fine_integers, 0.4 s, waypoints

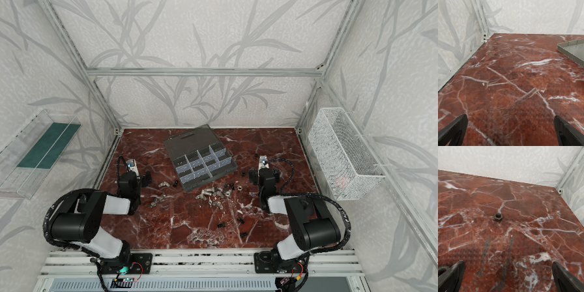R 387 -283 85, 90 -16 -40, -9 -98 19, 93. L 379 341 68, 88 27 -39, 26 -96 -8, 93. Camera -118 -66 885, 63 0 -78, 0 -100 0
38680,-28286,8478,24611,367,15879,9280,37934,34113,6782,-24430,-2575,-16016,9280

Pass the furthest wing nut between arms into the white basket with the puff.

38680,-28286,8478,24611,367,15879,9280,37300,32144,6616,-25011,-4675,-14955,7697
